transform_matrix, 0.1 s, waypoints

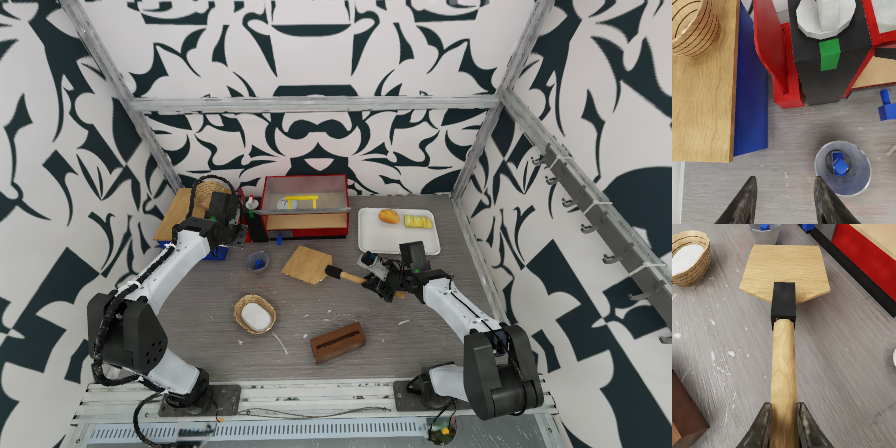R 281 -148 111, 32 69 -65, 90 -43 -2, 19. L 416 261 181, 59 17 -79, -7 -96 -26, 41. Camera -120 -47 884, 63 -1 -78, -2 -100 0
right matrix: 0.294 0.901 0.318 0.281 0.578 -0.433 0.692 -0.148 0.761 -0.020 -0.648 0.111; gripper: 0.019
left matrix: 0.806 -0.069 0.588 0.416 -0.206 -0.964 0.169 0.261 0.556 -0.257 -0.791 0.181; gripper: 0.041

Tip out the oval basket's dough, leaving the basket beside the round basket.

right matrix: 0.158 0.966 0.207 0.306 0.540 -0.259 0.801 -0.136 0.827 -0.015 -0.562 0.106; gripper: 0.000
left matrix: 0.814 0.154 0.561 0.368 -0.059 -0.937 0.343 0.240 0.579 -0.312 -0.753 0.176; gripper: 0.042
